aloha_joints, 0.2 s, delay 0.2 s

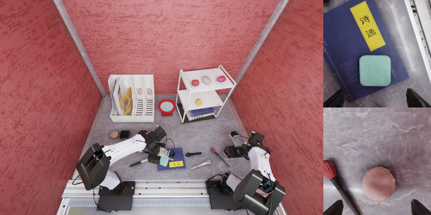R joints -36 63 35 -46 -15 -41, 193 -394 69, 37 5 -93, 12 -99 0, 82. L joints -48 86 55 -48 19 60, 151 56 80, -12 -35 -93, -94 33 0, 76. Camera -110 58 884, 63 -1 -78, -1 -100 0
[-0.836, 1.501, 0.953, -0.829, 0.337, 1.043, 0.84, -0.628, 1.097, 0.611, -0.810, -0.265, -0.723, 0.90]

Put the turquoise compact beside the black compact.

[-0.886, 1.616, 0.840, -0.574, 0.327, 0.980, 0.83, -0.628, 1.097, 0.611, -0.810, -0.265, -0.723, 0.89]
